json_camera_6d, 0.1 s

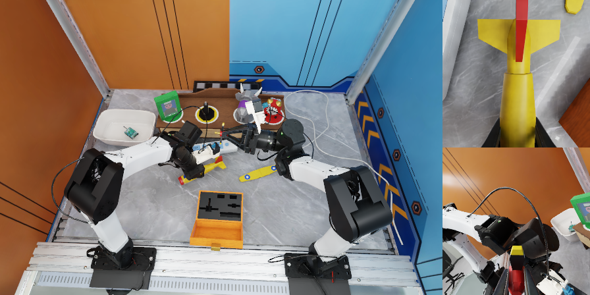R 15 -40 764, -99 -16 0, 6 -38 92, 15. L -81 90 951, 32 42 85, 46 71 -53, 31. Camera 905, -2 -54 -84
{"right": {"position": [0.015, -0.040, 0.764], "rotation": [0.143, -0.911, -0.387, 0.062, -0.382, 0.922], "gripper": 0.015}, "left": {"position": [-0.081, 0.090, 0.951], "rotation": [0.828, -0.559, -0.031, 0.463, 0.714, -0.525], "gripper": 0.031}}

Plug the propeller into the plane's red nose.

{"right": {"position": [0.015, -0.040, 0.764], "rotation": [0.143, -0.911, -0.387, 0.062, -0.382, 0.922], "gripper": 0.000}, "left": {"position": [-0.075, 0.054, 0.923], "rotation": [0.644, -0.765, 0.001, 0.657, 0.552, -0.514], "gripper": 0.000}}
